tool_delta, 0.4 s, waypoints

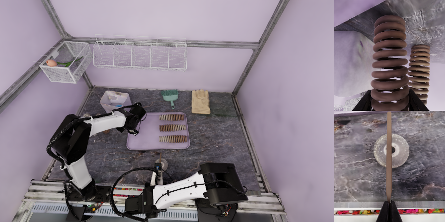R -32 766 161, 3 82 57, 100 0 -5, 5. L -283 719 488, -63 58 51, -52 17 -84, 46. Camera 824, 1 79 62, 100 -1 0

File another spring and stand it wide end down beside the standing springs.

R518501501500511500495 L497526509490488518454
